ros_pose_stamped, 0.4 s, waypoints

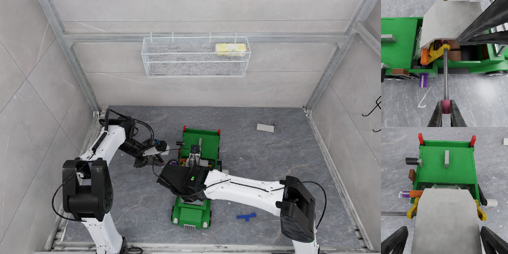R 278 52 165, 72 -9 -69, -11 -99 2, 93. L 321 184 153, -7 -69 -72, -99 12 -2, 12. Camera -111 65 899, 63 0 -78, 0 -100 0
right_pose: {position: {x: 0.2782, y: 0.0515, z: 0.1647}, orientation: {x: 0.918, y: -0.046, z: 0.393, w: 0.031}}
right_gripper: {position: 0.0929}
left_pose: {position: {x: 0.3209, y: 0.1837, z: 0.1525}, orientation: {x: 0.612, y: -0.697, z: 0.255, w: 0.275}}
left_gripper: {position: 0.0124}

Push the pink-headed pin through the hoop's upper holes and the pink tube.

right_pose: {position: {x: 0.2544, y: 0.0529, z: 0.1813}, orientation: {x: 0.919, y: -0.056, z: 0.390, w: 0.029}}
right_gripper: {position: 0.0936}
left_pose: {position: {x: 0.3213, y: 0.1837, z: 0.1517}, orientation: {x: 0.611, y: -0.697, z: 0.256, w: 0.274}}
left_gripper: {position: 0.0000}
